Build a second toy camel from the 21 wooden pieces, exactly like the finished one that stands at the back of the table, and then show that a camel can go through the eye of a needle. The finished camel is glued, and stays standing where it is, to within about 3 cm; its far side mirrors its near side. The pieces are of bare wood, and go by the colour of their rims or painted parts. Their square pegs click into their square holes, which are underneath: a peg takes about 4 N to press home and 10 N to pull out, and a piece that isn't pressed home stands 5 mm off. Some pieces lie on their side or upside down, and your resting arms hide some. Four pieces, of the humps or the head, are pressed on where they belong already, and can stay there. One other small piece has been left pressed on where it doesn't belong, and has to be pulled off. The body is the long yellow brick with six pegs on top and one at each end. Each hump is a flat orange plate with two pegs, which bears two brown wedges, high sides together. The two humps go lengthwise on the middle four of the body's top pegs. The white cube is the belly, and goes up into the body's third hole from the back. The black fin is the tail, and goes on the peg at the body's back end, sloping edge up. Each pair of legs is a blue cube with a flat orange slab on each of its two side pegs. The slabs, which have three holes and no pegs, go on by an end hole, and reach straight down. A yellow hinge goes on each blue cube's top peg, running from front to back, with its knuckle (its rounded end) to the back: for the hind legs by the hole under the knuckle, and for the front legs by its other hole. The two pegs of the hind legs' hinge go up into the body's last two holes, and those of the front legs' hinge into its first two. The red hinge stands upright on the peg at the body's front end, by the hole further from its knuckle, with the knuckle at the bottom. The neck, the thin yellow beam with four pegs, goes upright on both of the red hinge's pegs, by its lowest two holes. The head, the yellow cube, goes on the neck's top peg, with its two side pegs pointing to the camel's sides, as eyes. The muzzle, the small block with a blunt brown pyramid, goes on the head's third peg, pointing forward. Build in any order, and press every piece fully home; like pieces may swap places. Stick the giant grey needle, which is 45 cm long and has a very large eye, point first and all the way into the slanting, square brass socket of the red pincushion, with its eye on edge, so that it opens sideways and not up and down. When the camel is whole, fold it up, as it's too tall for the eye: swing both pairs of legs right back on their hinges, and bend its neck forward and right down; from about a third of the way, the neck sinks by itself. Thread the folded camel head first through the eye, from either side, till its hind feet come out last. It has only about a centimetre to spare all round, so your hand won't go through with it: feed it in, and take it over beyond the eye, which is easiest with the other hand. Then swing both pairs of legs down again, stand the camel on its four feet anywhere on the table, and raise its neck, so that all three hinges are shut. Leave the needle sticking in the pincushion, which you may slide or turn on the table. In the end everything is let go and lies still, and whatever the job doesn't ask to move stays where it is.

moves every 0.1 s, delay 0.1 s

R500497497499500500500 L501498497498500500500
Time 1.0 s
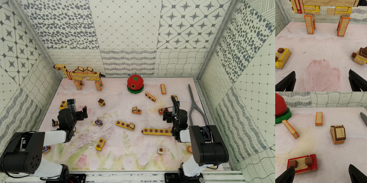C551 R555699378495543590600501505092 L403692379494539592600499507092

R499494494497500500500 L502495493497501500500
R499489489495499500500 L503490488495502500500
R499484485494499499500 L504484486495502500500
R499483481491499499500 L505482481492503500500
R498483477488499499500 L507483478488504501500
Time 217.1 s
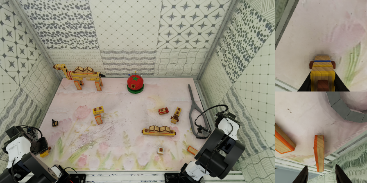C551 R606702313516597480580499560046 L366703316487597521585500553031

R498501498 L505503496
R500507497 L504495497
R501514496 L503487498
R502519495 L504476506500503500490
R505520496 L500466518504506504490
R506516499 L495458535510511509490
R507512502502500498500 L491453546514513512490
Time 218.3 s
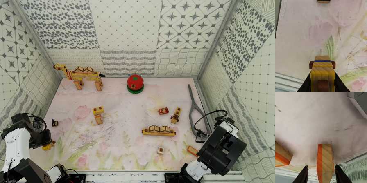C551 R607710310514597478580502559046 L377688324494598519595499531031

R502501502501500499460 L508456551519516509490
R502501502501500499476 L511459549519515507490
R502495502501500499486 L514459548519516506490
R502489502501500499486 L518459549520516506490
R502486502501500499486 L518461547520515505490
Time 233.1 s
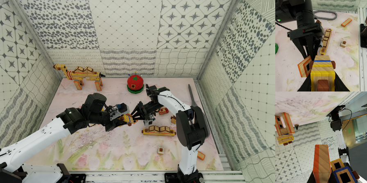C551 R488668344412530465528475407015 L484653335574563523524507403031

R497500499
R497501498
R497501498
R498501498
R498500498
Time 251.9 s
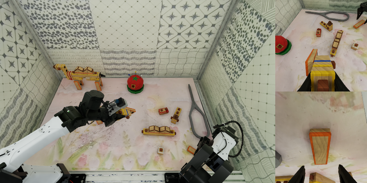C551 R581703312479597514443499418056 L481650342571561536535514407031

R497513503501500500500
R498511504
R499510505
R499509506
R499507505
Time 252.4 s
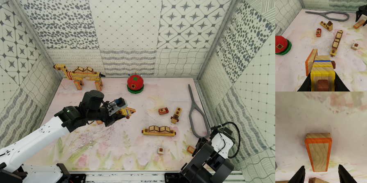C551 R580708313479597513443499418056 L481650342571561536535514407031

R499507505
R498507504
R498507504502500501500
R498504503
R499502503
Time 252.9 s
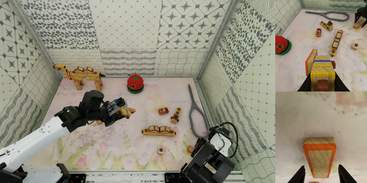C551 R580710313479597514443499418056 L481650342571561536535514407031

R499500503
R499500502
R498500502
R498500501
R498500501
R498500501
R498500501
R498500502
R498500501
R498500501
R498500501
R498500501
R498500501
R498500501
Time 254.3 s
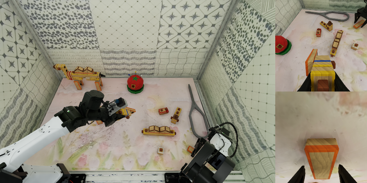C551 R580711313480597514443500418056 L481650342571561536535514407031

R498500501
hold
R499500501500500500460 L500501498500497499490
R499500501500500500460 L500502496500495498490
R500492501500500500463 L500504493500491497490
R500485501500500500471 L499507488500488496490
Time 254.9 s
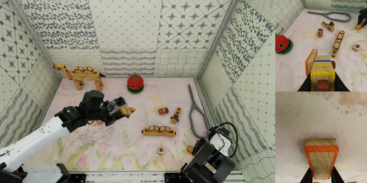C551 R579711313479597514442500418030 L481650343570560539539514409031

R499473505501498500471 L498508486499484494490
R499463510503496498471 L497506487500481491490
R492460518505491497490 L497506489500478487490
R484462522507487498490 L496506490500476485490
R485474516504490500490 L496501496500481488490
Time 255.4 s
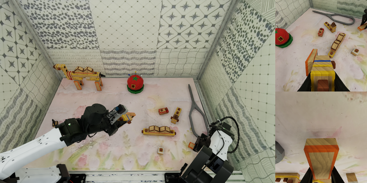C551 R578700318481597517450505413030 L482655334567555550555509417031

R483475517505490500490 L496499498500481486490
R480473520507488499490 L496498498501481484490
R481473521508488499490 L495502495500483486490
R479470522510487499490 L495502493500484485490
R476470521509487499490 L495500495500483483490
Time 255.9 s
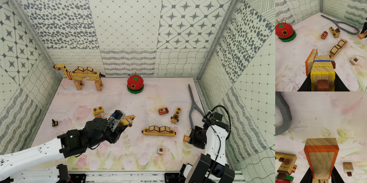C551 R571693325479596520465512407030 L483656331564546562570499429031

R476472519509487500490 L494500495500484485490
R474470519510487500490 L495501495499484484490
R471469517510487501490 L494500496499484482490
R471471515510487501490 L494502495499485484490
R470469514511487502490 L493503495499486483490
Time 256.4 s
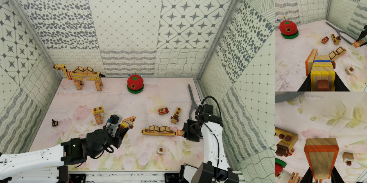C551 R559684332474594524486521403030 L484658327561536570579485440031

R468469512511487502490 L493500494499485481490
R469469511510487502490 L493502495499486483490
R467468509511487503490 L494503494498487483490
R466467506511486504490 L494503495497487482490
R468469504510487504490 L494507495497488485490
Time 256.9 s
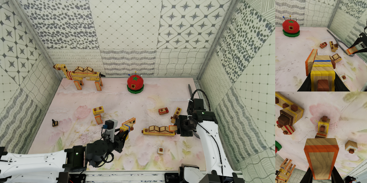C551 R547677334467591527504529405030 L484657324558525577580466451031

R466467502510487504490 L494509495497488486490
R465466500510486505490 L494508495497489486490
R466467499510487505490 L494508495498490487490
R466466496511487506490 L494508495498491488490
R465466493511486506490 L495507495498491489490
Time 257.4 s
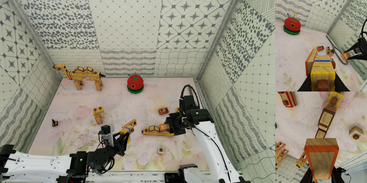C551 R533668333458587526520537409030 L485658321554517582577450460031

R467466493510486507490 L495507496498492491490
R467465491510486507490 L497506495498493493490
R466465488510486508490 L498505495498494495490
R468467487509487508490 L499504495499495497490
R469465485509487509490 L502500495499496498490
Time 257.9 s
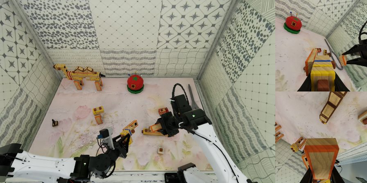C551 R520660327448582523536545418030 L486659318551514585573441466031

R470465485509487509490 L504495496500497499490
R475469487508489508490 L504495497
R478471488508490508490 L500499498
R481473490507491508490 L498503499501498503490
R481473490507491508490 L497504498501498503490
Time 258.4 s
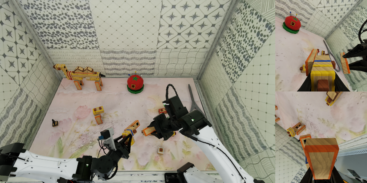C551 R511654321440578517545550426030 L488656318550513586571438468031

R486476495507494507490 L497504498501499503490
R485479497507496507490 L498504498
R485482499507496507490 L497504499
R484482500507496507490 L497504499500499503490
R486484503507497506490 L497504499500499503490
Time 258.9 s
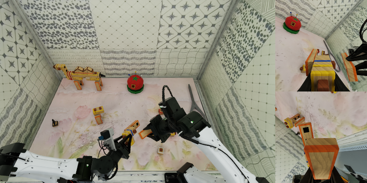C551 R507651318437576514548553430030 L488656318550512586571438468031

R487487505506498506490 L497504499500499503490
R488490507506499505490 L497504499501499504490
R488493508505500504490 L497505499501499504490
R489495507505500503490 L497505499501499504490
R492495507504500503490 L497505499501499504490
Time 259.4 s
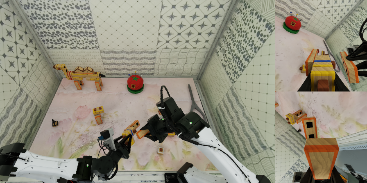C551 R504651318434574514548555432030 L488656318550512586571437468031

R494494507504501503490 L497505499501499504490
R495493507505501503490 L497505499501499504490
R496494506504500503490 L498505499501500504490
R496494506504500503490 L498505499501500504490
R496493505504500503490 L498505499500500504490
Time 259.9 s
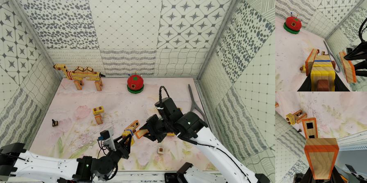C551 R503651318434574514547555431030 L488656318549512586571438468031

R496493505504500503490 L498505499500500503490
R496493505504500503490 L499504499500500503490
R496493505504500503490 L499503500
R496493505504500502490 L499503500
R497494504504500502490 L499503500
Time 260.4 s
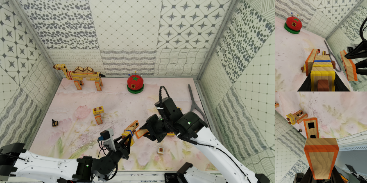C551 R503650319434573515547556432030 L488656317549513586572439468031

R498495503503500502490 L499503500
R498496502503500501490 L499503500
R498496502 L499503500
R499497501 L499502500
R499496501
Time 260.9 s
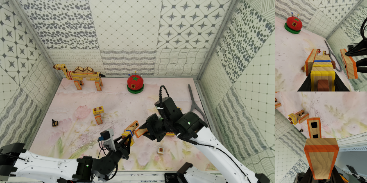C551 R503650319434573516547557432030 L488657317549513586573440468031

R499496501
R499497501
R499496501
R499496501
R499496501
R499496501
R499496501
R499497501
R499497501
R500497501
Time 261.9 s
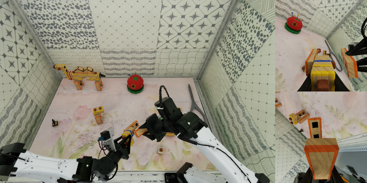C551 R502650319433573517546558433030 L488657317549514586573440468031

R500497500
R500497500
R496501503
R492505506500499500490
R491507507
R491509507
R493508505
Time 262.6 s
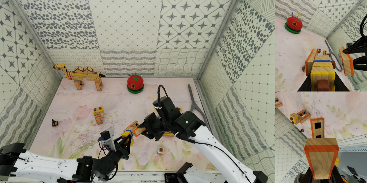C551 R500651321433573516547558433030 L488657317549514586573440468031

R493506503
R495506504 L502498499500501499490
R496506504 L503496498500502498490
R499508504 L503494497500502497490
R501509503499501498490 L504492498500502496490
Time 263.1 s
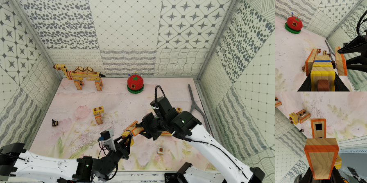C551 R498652322433572516547558434030 L488657317549514586573440468031

R507514502498502495490 L502487498500501493490
R512519501497503493490 L501481499500500490490
R514522500496503491490 L500478500500499489490
R516525498495503489490 L499474501500498487490
R514524499496502495490 L500474501500498486490
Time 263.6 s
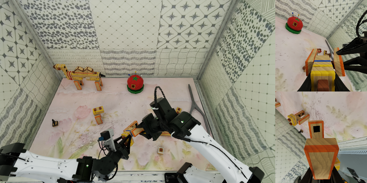C551 R499654322434573516547558433030 L487657318548514587574440469031

R512524499497500501490 L500474501500499486490
R510525499497498505490 L501473500500499486490
R509524500498498506490 L502472500500499485490
R506521501499497507490 L502474500500499486490
R504518502499496508490 L503476499500500487490
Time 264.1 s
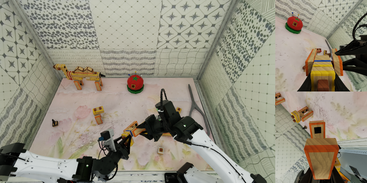C551 R499656322423562516539566436030 L488658317549514586574441468031

R502514502500496508490 L505478497500502489490
R500511501500496507490 L507481496500503490490
R498508502501497504490 L510481494499505489490
R497506503502498503490 L514480491499507489490
R497507504 L515477489499508487490
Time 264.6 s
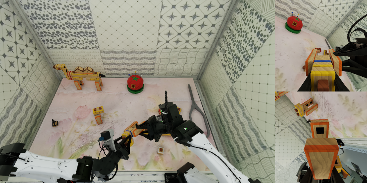C551 R498657322416553514535571439030 L488658317549514586574441468031

R498509504501499499490 L517475488498509486490
R499509504 L518472487498510485490
R500511505500501497490 L519471486498511484490
R501512506499501497490 L520469485499512484490
R501513507499502497490 L522467484498513483490
